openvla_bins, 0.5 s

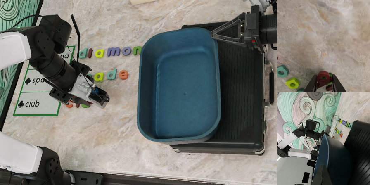R 162 -119 773, -91 3 42, 42 20 89, 0. L -124 15 944, 45 49 75, -52 82 -22, 25. Camera 779, -36 -43 -83

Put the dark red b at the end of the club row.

128 128 128 128 128 128 0 130 132 135 131 131 135 53
